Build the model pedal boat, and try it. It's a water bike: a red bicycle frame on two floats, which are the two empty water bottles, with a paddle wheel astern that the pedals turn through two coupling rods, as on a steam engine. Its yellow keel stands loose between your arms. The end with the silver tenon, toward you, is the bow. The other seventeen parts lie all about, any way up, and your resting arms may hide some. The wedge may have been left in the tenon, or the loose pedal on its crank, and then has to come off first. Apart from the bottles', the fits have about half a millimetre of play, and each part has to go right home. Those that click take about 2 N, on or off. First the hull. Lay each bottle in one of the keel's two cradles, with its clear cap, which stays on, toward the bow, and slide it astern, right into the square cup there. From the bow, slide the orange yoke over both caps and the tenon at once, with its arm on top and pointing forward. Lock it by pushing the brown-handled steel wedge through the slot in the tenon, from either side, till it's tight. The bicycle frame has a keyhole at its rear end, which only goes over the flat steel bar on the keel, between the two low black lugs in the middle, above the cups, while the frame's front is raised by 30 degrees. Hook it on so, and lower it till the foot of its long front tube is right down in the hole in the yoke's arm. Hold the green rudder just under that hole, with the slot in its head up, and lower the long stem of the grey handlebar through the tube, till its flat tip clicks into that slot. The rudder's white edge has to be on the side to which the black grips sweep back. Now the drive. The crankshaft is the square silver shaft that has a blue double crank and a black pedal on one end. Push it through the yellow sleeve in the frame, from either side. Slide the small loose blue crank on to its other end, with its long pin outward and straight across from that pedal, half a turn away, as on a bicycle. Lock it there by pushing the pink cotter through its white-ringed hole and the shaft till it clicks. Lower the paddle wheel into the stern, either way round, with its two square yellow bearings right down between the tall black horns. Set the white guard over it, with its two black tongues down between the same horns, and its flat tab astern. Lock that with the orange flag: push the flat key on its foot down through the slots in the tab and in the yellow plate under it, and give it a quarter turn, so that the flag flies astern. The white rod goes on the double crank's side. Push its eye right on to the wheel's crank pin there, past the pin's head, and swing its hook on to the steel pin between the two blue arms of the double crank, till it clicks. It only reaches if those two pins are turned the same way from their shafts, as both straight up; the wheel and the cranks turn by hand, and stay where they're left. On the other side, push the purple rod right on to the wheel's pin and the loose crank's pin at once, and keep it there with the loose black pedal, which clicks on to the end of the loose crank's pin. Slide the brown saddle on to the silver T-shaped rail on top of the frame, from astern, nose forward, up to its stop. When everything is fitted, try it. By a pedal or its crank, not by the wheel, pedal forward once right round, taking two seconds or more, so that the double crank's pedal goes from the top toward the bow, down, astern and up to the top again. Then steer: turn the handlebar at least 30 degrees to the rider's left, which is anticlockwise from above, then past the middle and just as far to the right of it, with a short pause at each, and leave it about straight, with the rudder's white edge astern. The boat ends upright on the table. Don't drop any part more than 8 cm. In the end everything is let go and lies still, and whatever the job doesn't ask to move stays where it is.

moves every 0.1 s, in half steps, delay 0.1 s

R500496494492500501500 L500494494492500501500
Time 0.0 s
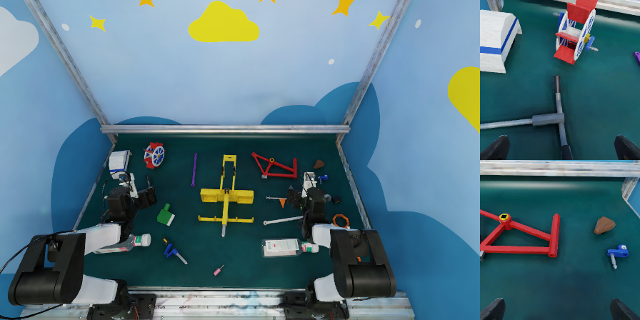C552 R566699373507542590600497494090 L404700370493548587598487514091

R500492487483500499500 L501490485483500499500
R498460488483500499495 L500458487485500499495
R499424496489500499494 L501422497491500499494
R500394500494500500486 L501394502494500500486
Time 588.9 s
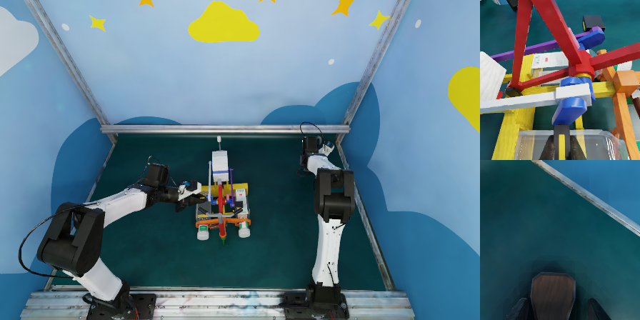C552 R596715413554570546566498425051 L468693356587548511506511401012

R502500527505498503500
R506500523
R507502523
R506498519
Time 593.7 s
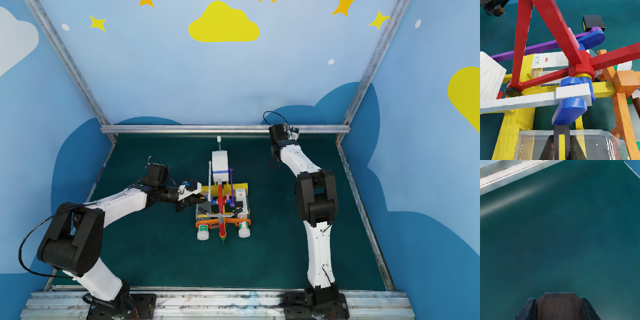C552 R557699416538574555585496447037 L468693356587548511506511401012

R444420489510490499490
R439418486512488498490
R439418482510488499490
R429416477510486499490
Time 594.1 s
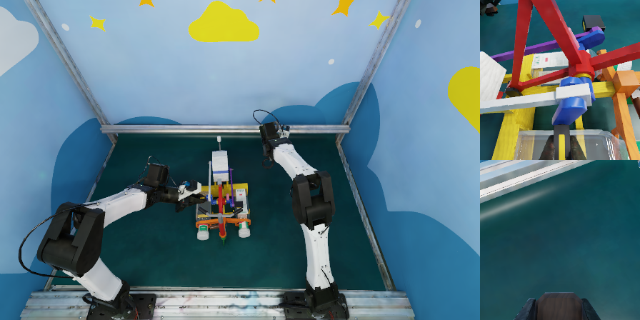C552 R547695415534574558588496453037 L468693356587548511506511401012

R446424482510490499490
R443424479511488501490
R443424474511488501490
R431418470511486501490
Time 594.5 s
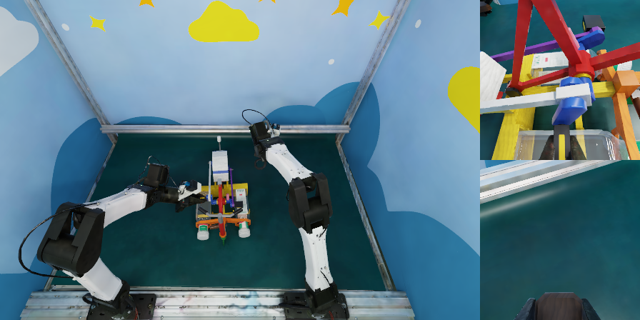C552 R536691412529574560592496460037 L468693356587548511506511401012

R446426476511490501490
R441426473513488500490
R443428468511488501490
R435424462511486501490
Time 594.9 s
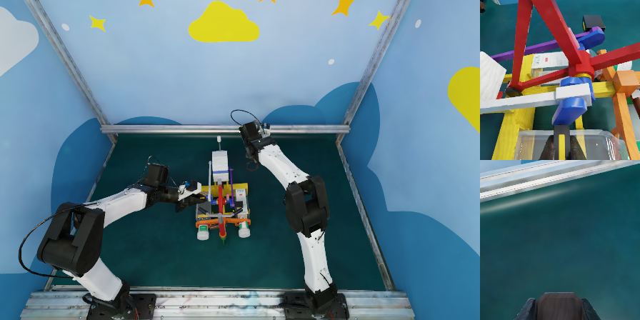C552 R526686408524574563595496468037 L468693356587548511506511401012

R452432469511490501490
R449432466511488501490
R448432462511488501490
R439428455511486501490
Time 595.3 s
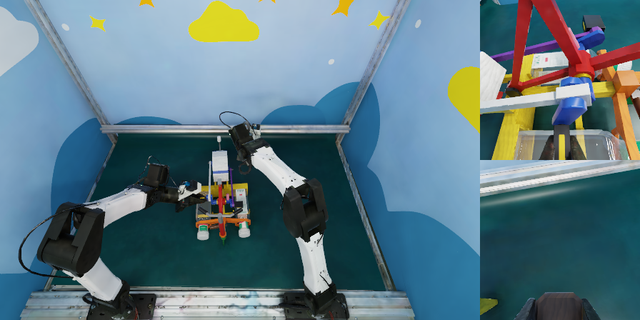C552 R516683403519574565597497475037 L468693356587548511506511401012

R452434463511490503490
R453434459511488503490
R454438456511488503490
R445438446511486501490
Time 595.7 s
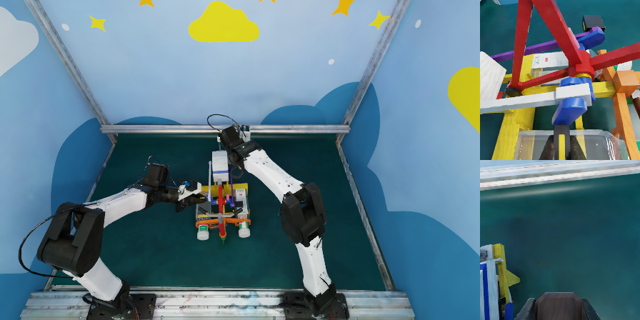C552 R507679397513573567599498484037 L468693356587548511506511401012

R458448455508488499490
R461456450508488499490
R464458447506488498490
R456454436508486499490
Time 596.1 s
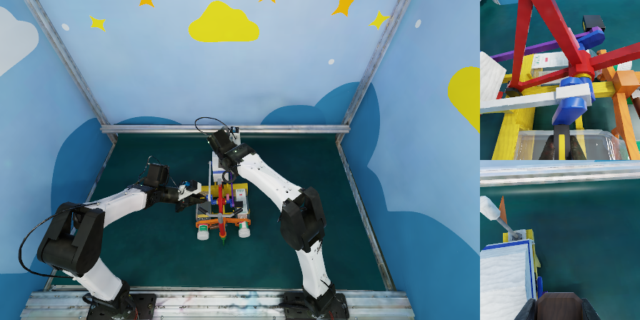C552 R497675391506573569600499492037 L468693356587548511506511401012

R467456450508490499490
R471458449508490499490
R479462456508494499490
R483464455506494500490
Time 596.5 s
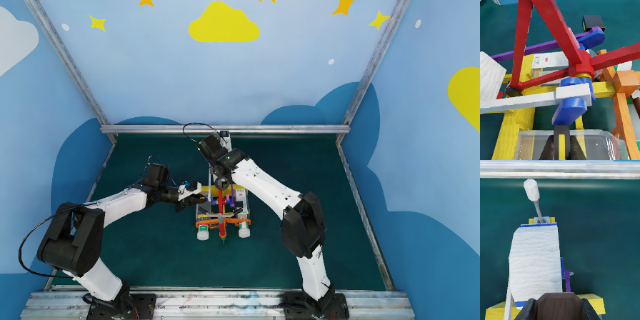C552 R489672383500572569600499501037 L468693356587548511506511401012

R481464456506494500490
R491468467506496500490
R501470470506500500490
R506472473506500500490
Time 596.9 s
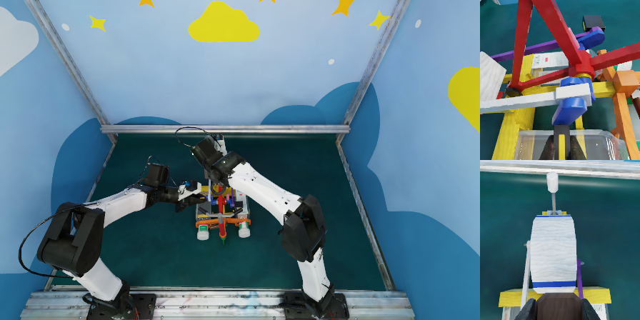C552 R484670378497572569600499506037 L468693356587548511506511401012

R505472471507500502490
R503472472507500502490
R504470473509500501490
R503470476509502501490
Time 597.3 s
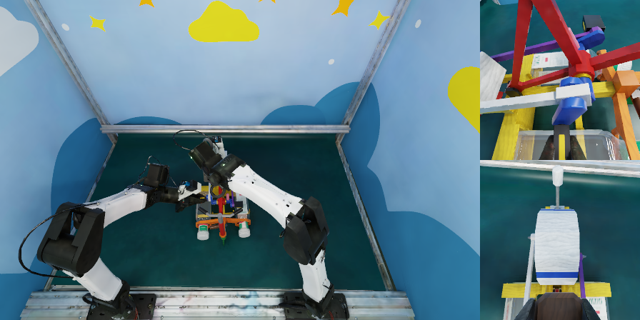C552 R484670375496572569600499508037 L468693356587548511506511401012

R503472476509502501490
R505472482508502504490
R510474484508504504490
R510474486508504504490
